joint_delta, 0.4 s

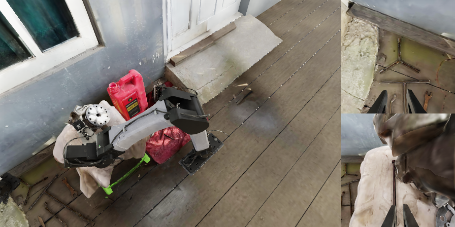R joints 63 103 75 -31 43 51, 291 29 353, 77 2 -63, 1 -100 -2, 12. L joints 11 120 66 -7 -4 -8, 449 408 181, 45 17 -88, 34 -94 -1, 29. Camera -120 -17 1014, 39 -34 -85, -66 -75 -1

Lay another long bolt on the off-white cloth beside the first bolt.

R513399479346445525499 L500500500500500500501
